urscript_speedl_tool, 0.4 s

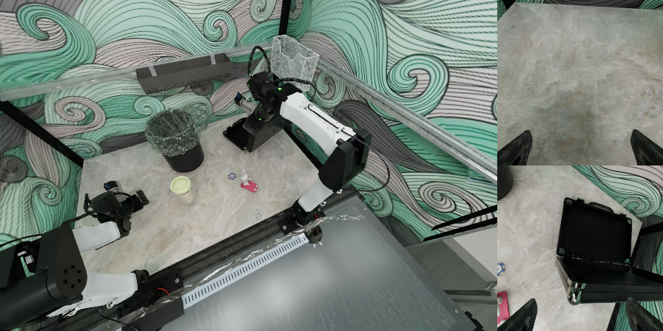R 26 463 558, -22 80 55, 57 -35 74, 88. L -506 666 311, -39 56 73, 87 -4 49, 96. Camera 720, 0 81 59, 100 0 0

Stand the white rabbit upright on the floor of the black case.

speedl(in_tool([-0.069, -0.130, -0.019, -0.26, -0.05, 0.68]), a=5) # right
rq_move(47) # right
speedl(in_tool([0.000, 0.000, 0.000, 0.00, 0.00, 0.00]), a=5) # left
rq_move(0) # left
